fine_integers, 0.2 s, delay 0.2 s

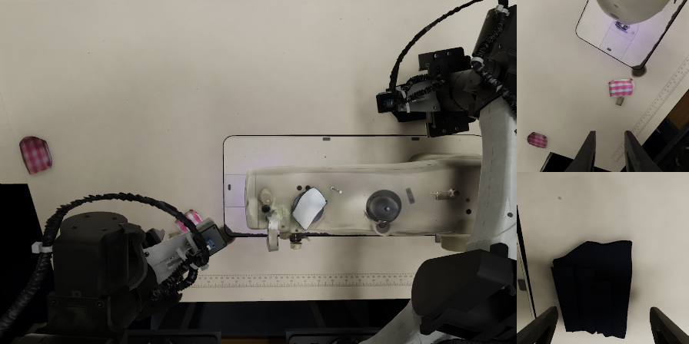R 465 -304 27, 8 1 -100, 98 17 8, 86. L 241 123 191, 19 -17 -97, -87 -48 -9, 26. Camera 371 4 741, -6 -2 -100, 0 -100 2
46482,-30425,2724,19870,23569,948,8625,24147,12250,19087,26338,-15785,3913,2647

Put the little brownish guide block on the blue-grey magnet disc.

46016,-30421,1831,20144,23482,617,8650,22857,13175,12660,24160,-17942,3764,2548
